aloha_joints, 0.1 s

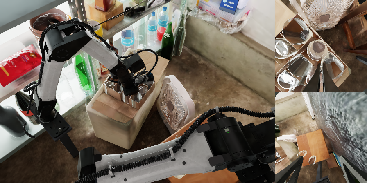R joints -31 78 89 -68 -4 -5, 286 -391 410, 50 -22 -83, -42 -91 -1, 94. L joints -17 118 57 -12 5 13, 369 107 71, 27 -17 -95, -50 -87 1, 5. Camera -32 -327 960, 39 40 -83, 72 -69 0
[-0.289, 2.055, 1.000, -0.210, 0.084, 0.220, 0.05, -0.548, 1.361, 1.550, -1.179, -0.070, -0.093, 1.00]

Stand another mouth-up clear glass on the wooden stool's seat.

[-0.287, 1.930, 1.072, -0.392, 0.084, 0.224, 0.00, -0.548, 1.361, 1.550, -1.179, -0.070, -0.093, 1.00]
